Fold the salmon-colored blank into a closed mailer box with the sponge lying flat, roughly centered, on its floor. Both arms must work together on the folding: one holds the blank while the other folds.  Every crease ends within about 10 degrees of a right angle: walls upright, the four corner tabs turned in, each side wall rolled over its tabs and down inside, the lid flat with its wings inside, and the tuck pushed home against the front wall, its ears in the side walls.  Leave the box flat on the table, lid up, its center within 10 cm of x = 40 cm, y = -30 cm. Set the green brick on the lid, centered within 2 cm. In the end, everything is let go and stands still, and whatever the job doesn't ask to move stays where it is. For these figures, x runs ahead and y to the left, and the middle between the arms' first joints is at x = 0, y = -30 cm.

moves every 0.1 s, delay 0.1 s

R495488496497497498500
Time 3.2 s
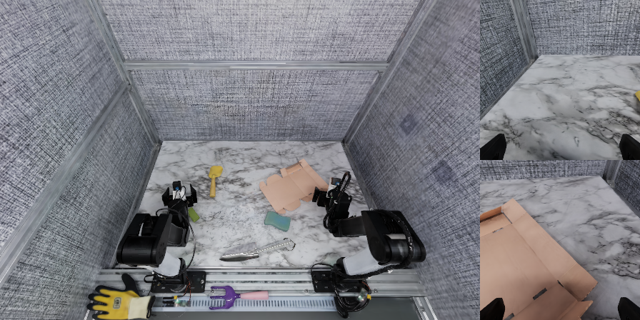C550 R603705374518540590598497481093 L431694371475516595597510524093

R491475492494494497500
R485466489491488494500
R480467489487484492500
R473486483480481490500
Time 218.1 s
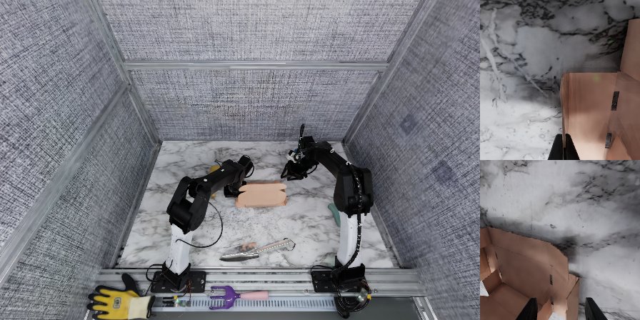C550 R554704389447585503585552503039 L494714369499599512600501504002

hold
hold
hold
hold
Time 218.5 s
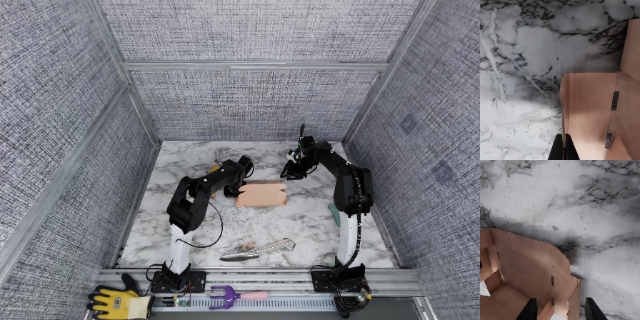C550 R554704389447585503585553504039 L494714369499599512600501504002

R500507503
R499514506
R494522506499499500500
R489526504
R483528502
R480528501
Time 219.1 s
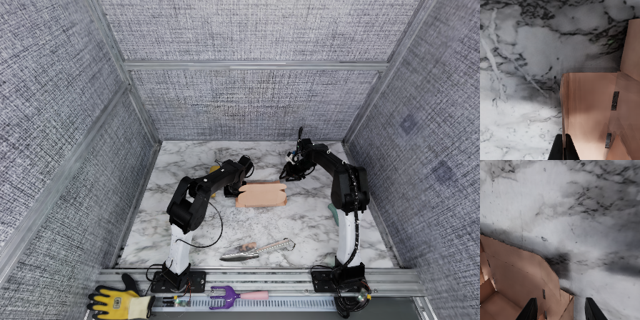C550 R553711392447585503585553504039 L494714369499599512600501504002

R483522498
R489517496
R496510496
R499506495
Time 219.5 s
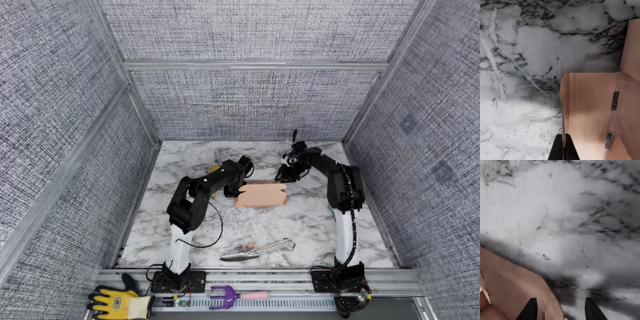C550 R549715393446584504584554506039 L494714369499599512600501504002

R491507493
R484506492497501499500
R484505493
R489504494
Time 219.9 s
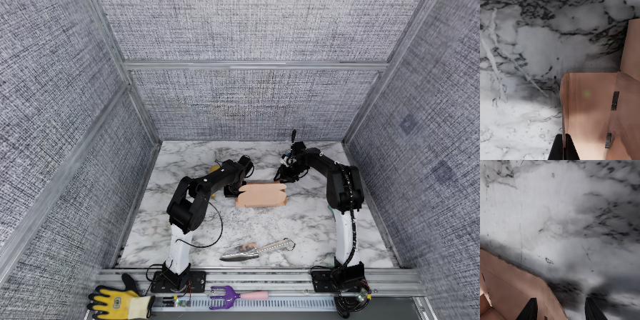C550 R546716392446584503584554505039 L494714369499599512600501504002

R495502496498501492500
R497500497498501486500
R496498498497500480496
R494496497497499477500
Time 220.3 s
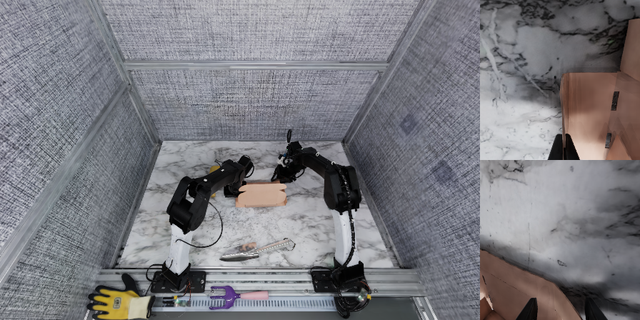C550 R543715392452588503588548506038 L494714369499599512600501504002

R498498495495500475491
R503501491494501473493
R508504490493502472485
R510504489493502471488
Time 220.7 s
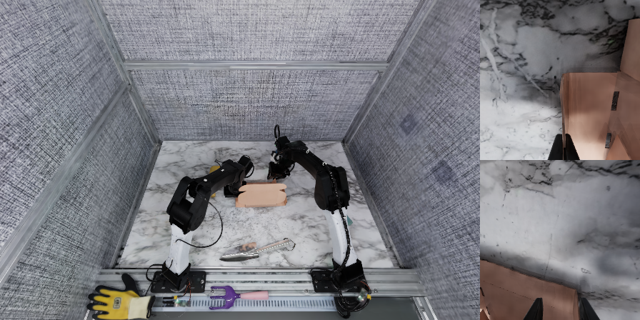C550 R539713394470595502595530508025 L494714369499599512600501504002

R512504489493502471481
R514504488493502471487
R516504486494503477489
R517503484494503483500
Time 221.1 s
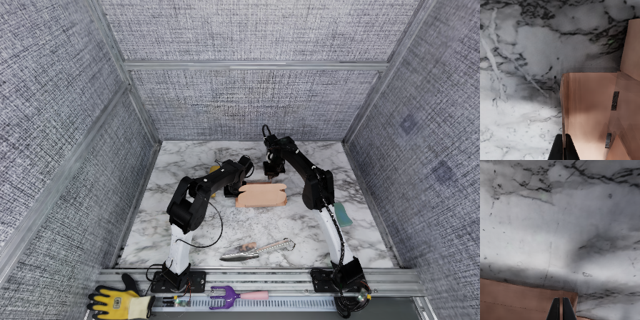C550 R537714395489599500599511508000 L494714369499599512600501504002

R518502483494502488500
R515502486495502490500
R512501489496501492500
R511500490504502493500
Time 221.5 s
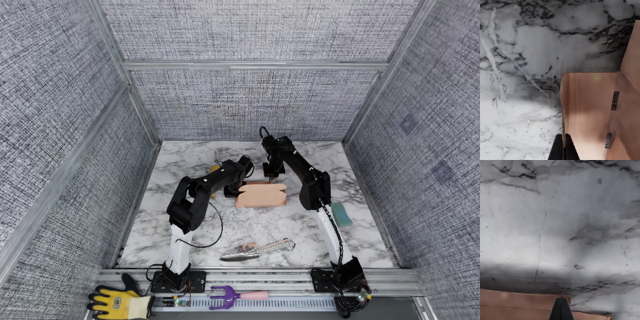C550 R539714393495600497600505506000 L494714369499599512600501503002

R508498491512501495500
R504492492520501498500
R496482496525499502500 L500500505502497499499
R491482501527499503500 L499500508502496499499
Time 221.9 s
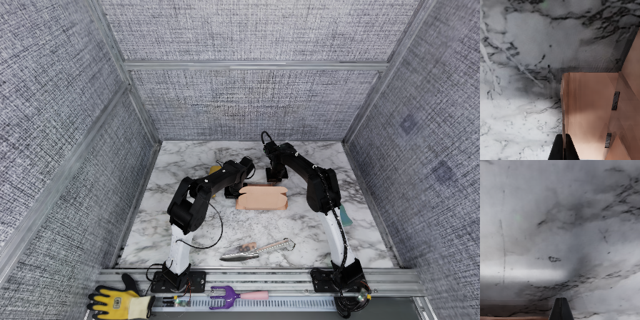C550 R544716388501600509600499505000 L495714366498600510600502499002

R491485501527499503500 L499500508503496499499
R491488501526499504500 L499500508503496499499
R492489499526499504500 L499500508503496499499
R492490500518499504516 L499500508503496499499
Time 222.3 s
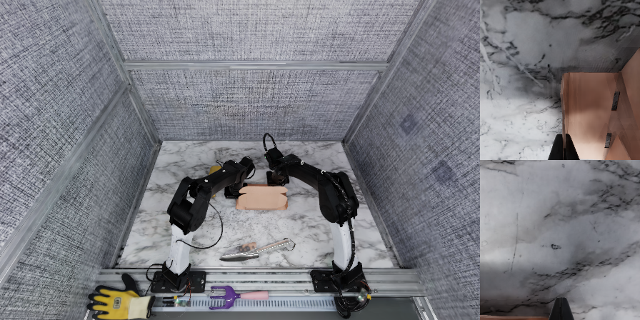C550 R544714388499594534600499505000 L495714366498600510600502500002

R492492500511499503516 L499500507502496499499
R492495500505499502513 L499500507502497499499
R490497496502498503500 L501500506
R492499492 L502500505
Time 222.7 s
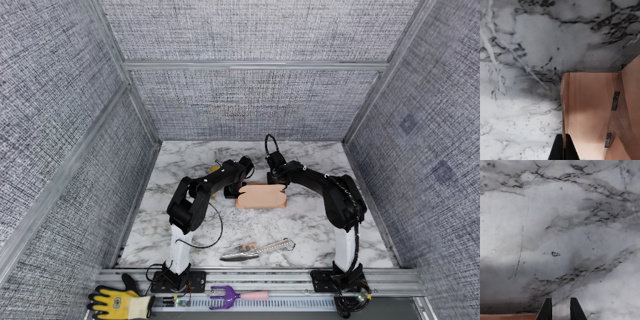C550 R544712390499590544600499504015 L494714367499599510600501504002

R493499491 L503500503
R494500490490498501500 L503500503
R495500490482498500500 L503500503
R495501490475498500500 L503500503
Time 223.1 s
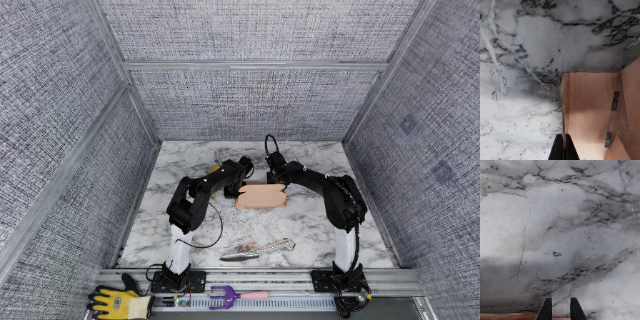C550 R543710388500592540600498505015 L494714368498599511600501505002

R497507492471499500500 L503500501
R500511490469500500500 L506501497499504499499
R502511487468500500500 L507501496499504499499
R502510485468499500500 L506501496499504499499
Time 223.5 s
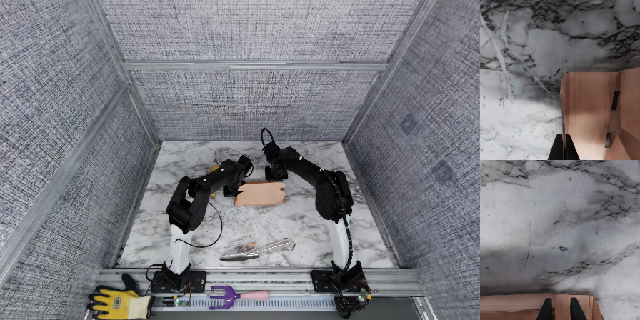C550 R542710390501598517600499504015 L493714369498599513600502507002

R502509483467499499500 L504500497499503499499
R502509482474498500500 L504500497499503499499
R502508480482498501500 L504500497499503499499
R502506478487498501500 L503500497
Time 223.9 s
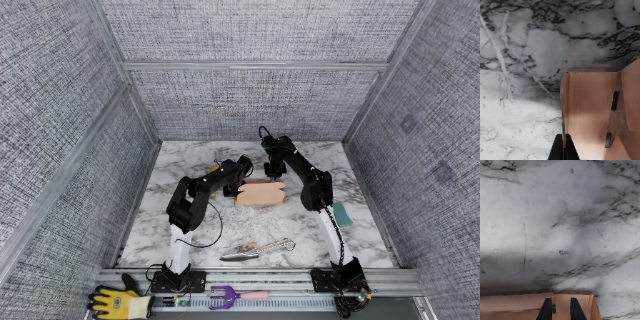C550 R542711391502600498600498504015 L493714369498599513600501505002

R500506483490498501500 L502500498
R498506486492498502500 L502500498
R497506489493498503500
R497506491494499502500
